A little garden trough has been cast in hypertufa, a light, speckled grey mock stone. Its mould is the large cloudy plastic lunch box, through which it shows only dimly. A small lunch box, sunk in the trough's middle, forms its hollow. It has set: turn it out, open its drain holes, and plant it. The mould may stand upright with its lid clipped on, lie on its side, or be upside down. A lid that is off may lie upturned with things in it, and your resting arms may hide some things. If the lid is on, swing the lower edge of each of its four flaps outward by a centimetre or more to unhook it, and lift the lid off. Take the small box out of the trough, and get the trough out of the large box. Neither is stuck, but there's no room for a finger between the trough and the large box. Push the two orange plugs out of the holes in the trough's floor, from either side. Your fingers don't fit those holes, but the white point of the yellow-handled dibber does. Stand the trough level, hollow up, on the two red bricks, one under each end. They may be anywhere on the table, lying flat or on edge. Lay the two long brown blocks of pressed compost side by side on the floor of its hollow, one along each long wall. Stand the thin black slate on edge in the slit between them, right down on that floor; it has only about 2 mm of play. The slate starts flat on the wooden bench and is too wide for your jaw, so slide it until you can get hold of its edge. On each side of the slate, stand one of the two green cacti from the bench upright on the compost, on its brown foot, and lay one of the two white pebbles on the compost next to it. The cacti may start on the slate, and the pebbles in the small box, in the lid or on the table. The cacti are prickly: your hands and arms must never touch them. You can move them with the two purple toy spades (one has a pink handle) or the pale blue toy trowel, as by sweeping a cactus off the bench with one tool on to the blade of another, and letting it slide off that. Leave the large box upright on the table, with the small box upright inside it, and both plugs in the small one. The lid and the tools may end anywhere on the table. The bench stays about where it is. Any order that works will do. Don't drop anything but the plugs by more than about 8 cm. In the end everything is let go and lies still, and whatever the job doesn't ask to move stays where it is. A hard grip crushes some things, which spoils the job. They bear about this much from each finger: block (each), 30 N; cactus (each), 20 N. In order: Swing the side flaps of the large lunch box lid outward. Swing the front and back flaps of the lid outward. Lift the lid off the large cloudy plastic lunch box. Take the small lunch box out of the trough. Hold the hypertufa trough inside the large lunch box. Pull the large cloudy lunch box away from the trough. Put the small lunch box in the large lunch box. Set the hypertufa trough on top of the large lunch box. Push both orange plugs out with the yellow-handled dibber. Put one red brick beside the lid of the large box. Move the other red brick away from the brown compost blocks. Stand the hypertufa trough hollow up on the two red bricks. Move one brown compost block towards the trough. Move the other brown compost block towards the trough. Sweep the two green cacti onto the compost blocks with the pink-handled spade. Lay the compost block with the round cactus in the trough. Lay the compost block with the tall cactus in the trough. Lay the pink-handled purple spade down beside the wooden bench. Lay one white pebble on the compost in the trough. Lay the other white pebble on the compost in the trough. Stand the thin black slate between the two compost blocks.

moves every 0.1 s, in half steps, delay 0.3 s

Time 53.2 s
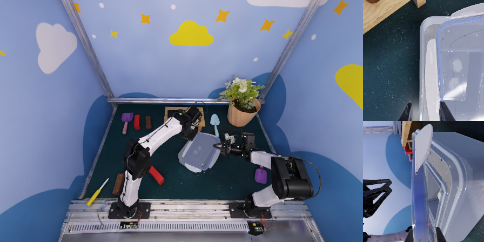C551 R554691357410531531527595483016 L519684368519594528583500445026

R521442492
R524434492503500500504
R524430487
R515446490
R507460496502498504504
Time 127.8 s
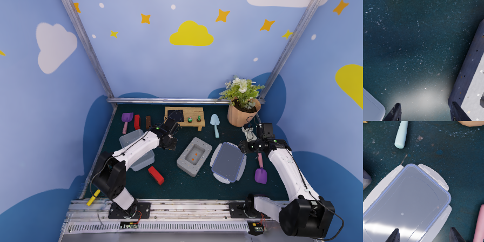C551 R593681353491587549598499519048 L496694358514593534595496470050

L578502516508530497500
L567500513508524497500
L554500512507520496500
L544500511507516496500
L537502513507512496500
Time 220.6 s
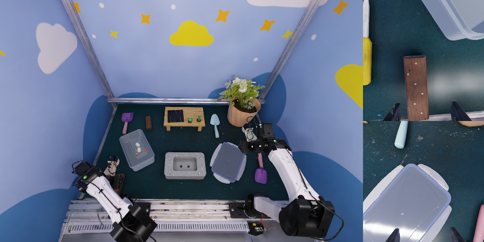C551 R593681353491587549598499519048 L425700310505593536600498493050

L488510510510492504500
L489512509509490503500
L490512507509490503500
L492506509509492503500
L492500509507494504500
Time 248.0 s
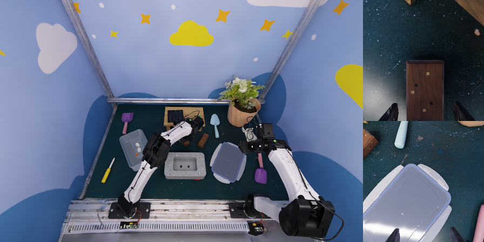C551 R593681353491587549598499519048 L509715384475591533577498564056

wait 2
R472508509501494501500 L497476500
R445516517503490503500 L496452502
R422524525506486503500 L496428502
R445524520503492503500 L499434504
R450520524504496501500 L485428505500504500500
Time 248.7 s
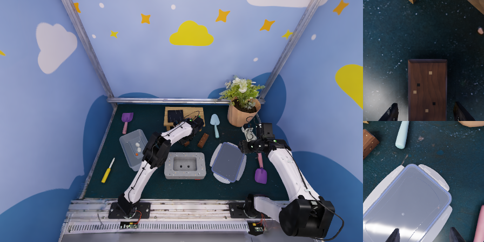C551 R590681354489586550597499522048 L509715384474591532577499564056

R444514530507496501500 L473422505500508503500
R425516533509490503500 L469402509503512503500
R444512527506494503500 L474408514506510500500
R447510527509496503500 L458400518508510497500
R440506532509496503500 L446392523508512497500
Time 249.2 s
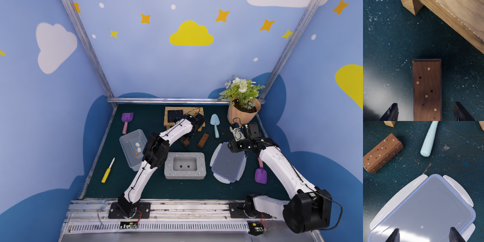C551 R575685357482585549594501533048 L508707384473591531578501562056

R420506535510492504500 L434384526511516497500
R442504530509494503500 L447404519508512497500
R443492537510496504500 L443418517507514498500
R435484543514494505500 L438430519507516498500
R417486548514490505500 L426432521507520498500
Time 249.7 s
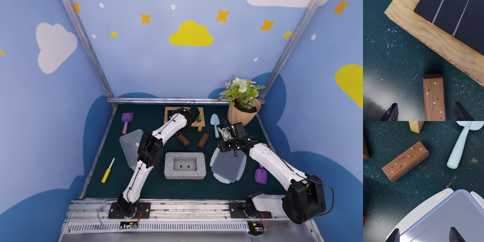C551 R562690360477585548591502541048 L498694389475590535581500558056

R435490537513492504500 L441434522510514495500
R437492537511494505500 L444430527513516493495
R433492539514494505500 L444436527513520493495
R417494545514490505500 L433442528511522494500
R433494536511492505500 L450444524513518493500
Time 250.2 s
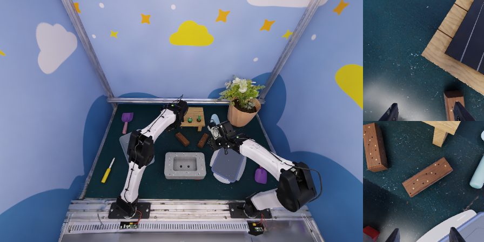C551 R551690364473583549588501547048 L485689392473589536584503554055

R435496537511494505500 L444446530514516491500
R430498539513492507500 L446450529514520491500
R414504542513490507500 L434452529514522491500
R432502535511492505500 L447450527515518492500
R435504535513492507500 L446450531517518491500
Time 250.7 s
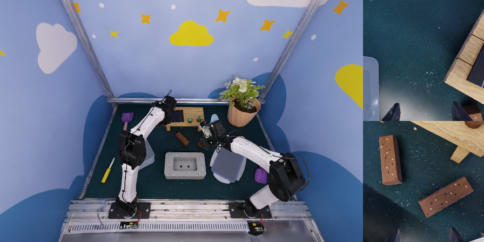C551 R538692369468581549584501554048 L472687394475589538588505547052

R430504536513490507500 L447452533518522492500
R416510542514488508500 L437458532518524492500
R430508533511490505500 L450456527518520492500
R440512529511490505500 L446456531520520494500
R449514528511492505500 L446458534521522492500
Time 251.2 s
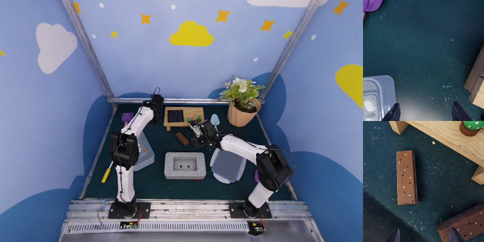C551 R524697374462578549580501560048 L457688397478589539591504541052

R443522531511490505500 L436462536520524494500
R453518524510492504500 L450458533520520494500
R467506518510494504500 L449460534521520495495
R478492515510496504500 L450468533523522496495
R481486515509498505500 L439476533521524495500
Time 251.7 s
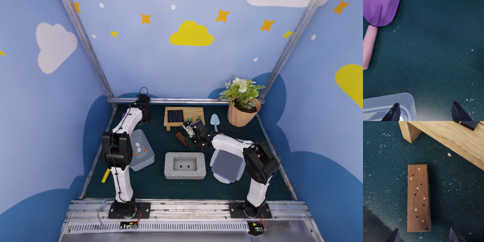C551 R516703377459577549577500564048 L441690400481589541593503535052

R483490512507498504500 L451468531521520495500
R486490509506498503500 L447468536523520496500
R486492509506498503500 L450480536523524496500
R489494509 L442496536521526498500
R492496506 L454494531518522498500
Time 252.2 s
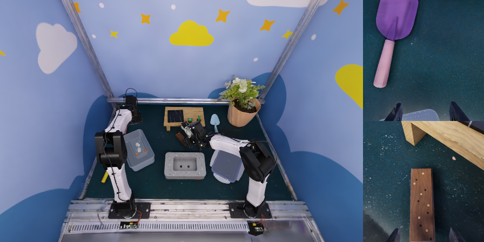C551 R515703378458576550577500564048 L428693403484588545596502530047

R497502503 L451504531518520498500
L456516533518522498500
L456524533518524498500
L457520531517520499500
L467512529517518499500
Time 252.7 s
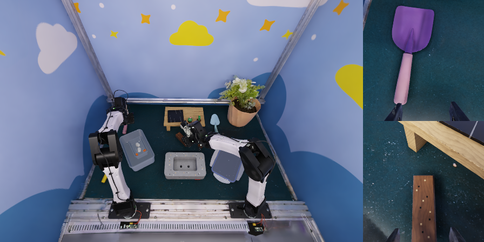C551 R513702379457574551576499565048 L418697404488586549598501521047

L481504532518518498500
L490502529518516498500
L489500526517514497500
L489498523516512498500
L489494526516512498500
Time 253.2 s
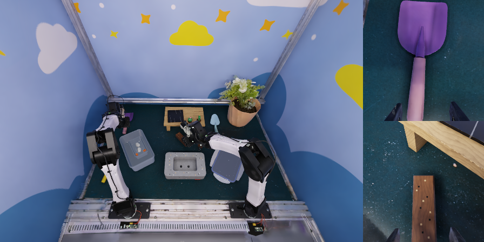C551 R513702379457574551576499565048 L410706405491586551599501515047

L491492524516510498500
L492494523516510498500
L491494522516510498500
L492490520513508498500
L494486521513508498500
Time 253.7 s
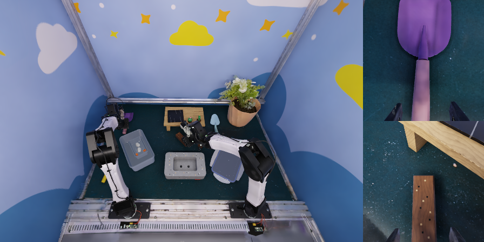C551 R513702379457574551576499565048 L408708406492585552599501513047

L496480521513508498500
L499478521514506497500
L499476521514506497500
L498476523514506497500
L499478518513506498500
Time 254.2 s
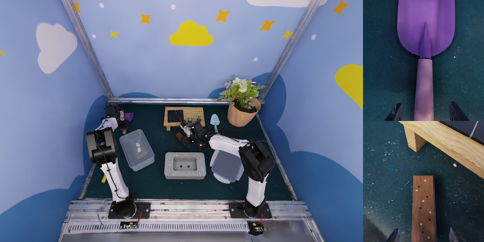C551 R513702379457574551576499565048 L408710406493585552599501511047

L498482514508504500500
L500484511506502500500
L502488507
L500490506
L499490504
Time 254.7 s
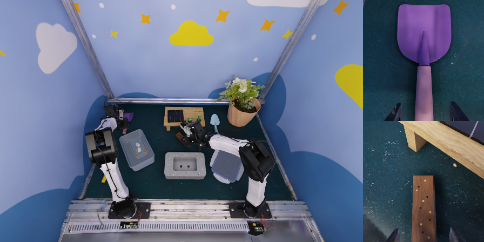C551 R513702379457574551576499565048 L407709407496583556600499509047

L499490504
L497492503
L499494501
hold
hold
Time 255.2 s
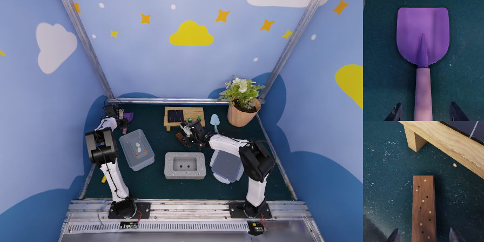C551 R513702379457574551576499565048 L407708408496582557600499509047

hold
L499514499
L499526499
L497536497
L497546494
L500554489
L501558487494498497500
L501556487493498499500
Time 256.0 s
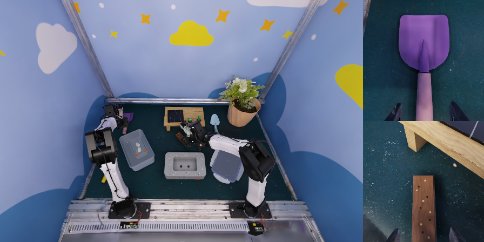C551 R513702379457574551576499565048 L407707410495580559600500509047

L500554489494498497500
L500552489
L501550487493498499500
L501544487493498499500
L501540487493498499500
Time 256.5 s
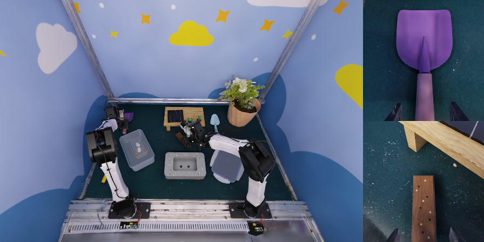C551 R513702379457574551576499565048 L407712410495580559600500509047

L500536486493498499500
L501536484493498499500
L501538484493498499491
L501534484493498499491
L500522492496498499482
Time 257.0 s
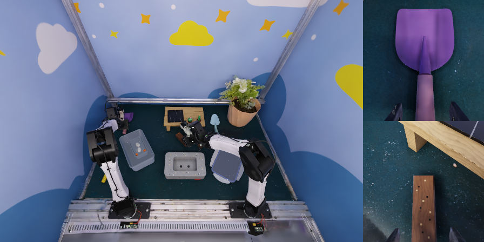C551 R513702379457574551576499565048 L407714409495580559600500509045

L499506499499500499482
L499496501500500500482
L499494501501500501484
L499496501501500501491
L499496501500500500491
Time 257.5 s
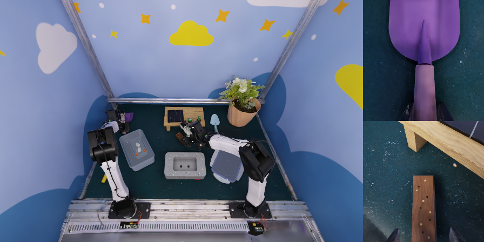C551 R513702379457574551576499565048 L407718408495582557600500509024

L499494501500500500491
L499496501
L499494501
L499496501
L499496501
L499494501
L499496501
L499496501
L499496501
hold
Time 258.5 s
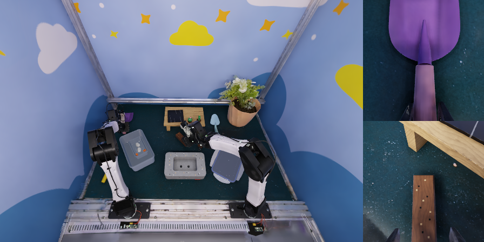C551 R513702378457574551576499565048 L407718408495582556600500509024

L500496503
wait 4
R500514500
R500528500
R499536501
R497530506
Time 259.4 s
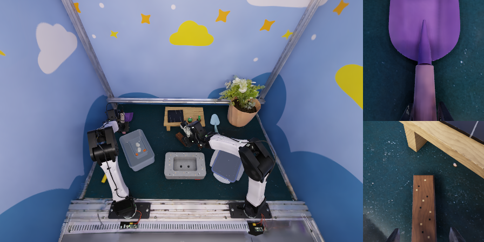C551 R513703378457574551576499565048 L407717408495583556600500509024

R495518509
R492506512506502505500
R491504513506502505500
R492508512504502504500
R493510510
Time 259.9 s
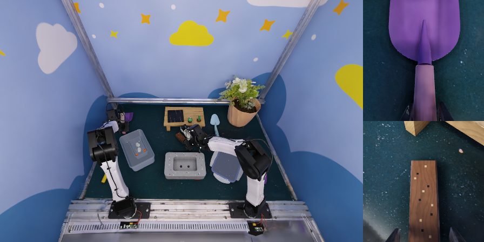C551 R514710377458576549576499565048 L407717408495583556600500509023

R496508507
R496502507
R495496509504500504500
R495494509504500504500
R495494509
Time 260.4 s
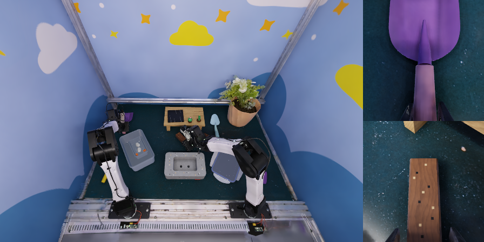C551 R514713377458576549576499565048 L407717408495583556600500509023

R495496506503500503495
R497498503501500501495
R499498501501500501492
R500500503501500501492
R500500500500500500492
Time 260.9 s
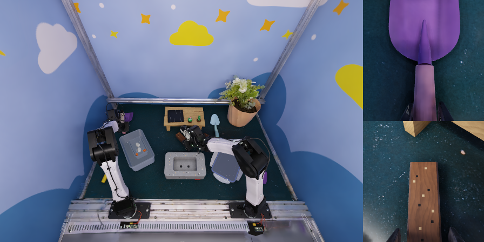C551 R513712378457575551576499565042 L407717408495583556600500509023

R500500500500500500492
R501500499500500500494
R501500499499500499495
R501500499499500499495
R501500499499500499506
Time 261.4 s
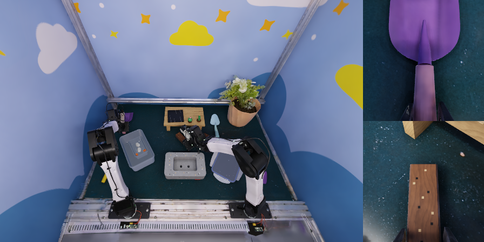C551 R513712379457574551576499565035 L407717408495582556600500509023

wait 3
R501466499 L501466501
R503432497 L503430503
R510410495500512500500 L514400511504510504490
R514392497503524503500 L525382515509518508490
R517382502507540504500 L542384517512530514490
R516382504510548507500 L559394522515540517490
R521400504510554507500 L578412519513548518490
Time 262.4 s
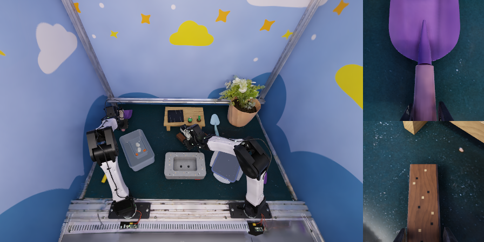C551 R516708377462578549578499562035 L406708411494581559600501508023

R531418502509558505500 L585426514512550519490
R535450503509562505500 L587430510515550519490
R534472502510564507500 L587426510518550522490
R528492502513564507500 L588426509520552522490
R526506505513564507500 L591428508523552522490
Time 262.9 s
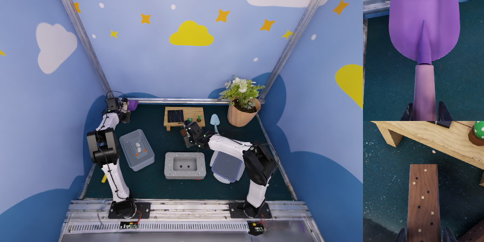C551 R519698375479579558592497538035 L417694416501575566598513484023

R522514521511552505500 L594434508523552522490
R519516535509540503500 L596440505523552522490
R511496535510526504500 L598450501523552522490
R502474530511516505500 L599454500523552522490
R504466525513512507500 L599458497523550522490
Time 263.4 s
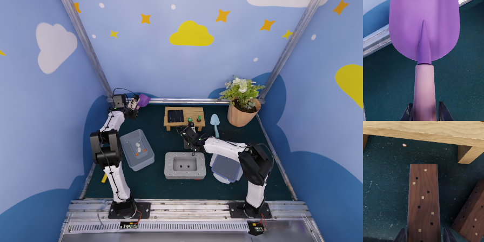C551 R523704374498578562600496509035 L432684419512569572587528459023

R502466524511510505500 L599460494523550522490
R504468523511510505500 L600462493525550520490
R504468523511508502500 L602462491523552519490
R503472520510506504500 L602464491525552520490
R502480513507504501500 L602466491525552520490
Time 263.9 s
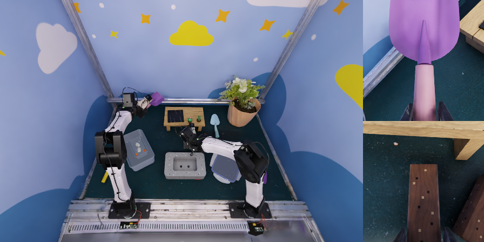C551 R523704375499577563600497505035 L450680421525563574566544440023

R500486506 L602466494525552520490
R497488503 L602468497525552520490
R496492502 L602472502525552520490
R497494500 L602486505523552519490
R497494500 L602510508519550521490
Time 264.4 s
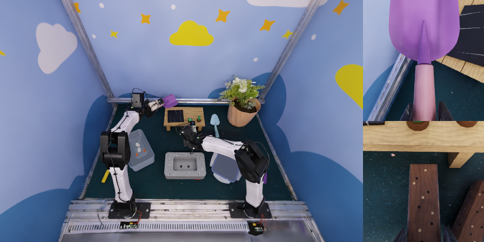C551 R524702378502575566600497501035 L468676420539558571539559430023

R496494499 L595526507515548519490
R497494500 L569524505509538514490
R497494500 L555526505509534514490
R497494500 L545528507507532513490
R497496500 L544532509506532511490
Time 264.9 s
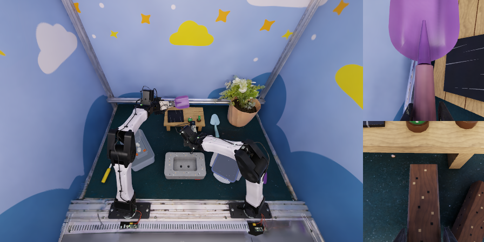C551 R524702378502575566600497501035 L485674423552554567512573432023

R499496499 L540534499500526508490
R497496500 L531540491497520506490
L524538487494514503490
L521538489494510500490
L520542491493508499490
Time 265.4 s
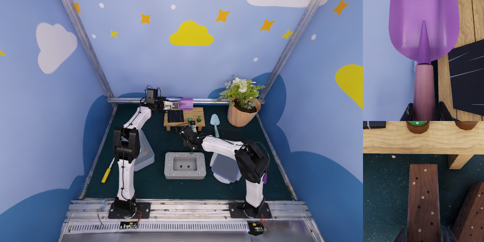C551 R523701378501575567600497501035 L489676427556553563498577437023

L521546492493508499490
L520548491493508499490
L521548489493506499490
L519544488493506499490
L519540488493506499490
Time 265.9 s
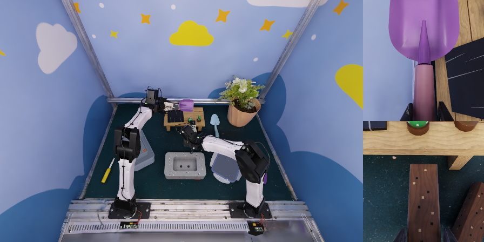C551 R523701378501575567600498501035 L490678427557553563496578437023

L517536488493506499490
L514536488493506499490
L514538488491506497490
L514534488493506499490
L511522491493504499490
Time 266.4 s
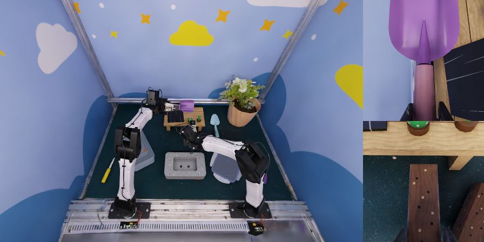C551 R523701378501574567600498501035 L491679427557553563496578438023

L507506496
L501494499
L499494499
L497494500
L497494500
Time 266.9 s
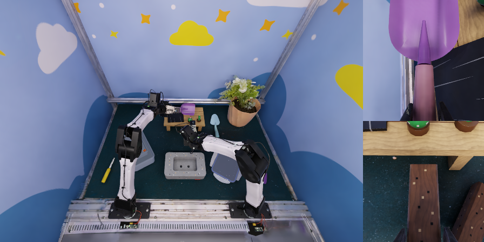C551 R523701378501574567600498501035 L493685426559555559495576435023

L497494500
L497494500
L499492501
L497492503
L497490503
L497492503
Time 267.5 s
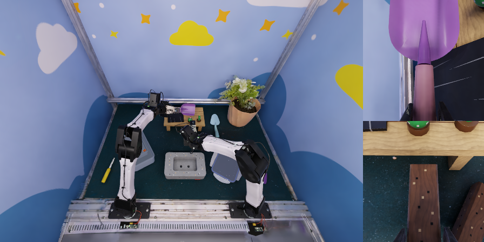C551 R523701378501574567600498501035 L493685425559556559495575434023

L497494503
L499496501
L499496501
hold
hold
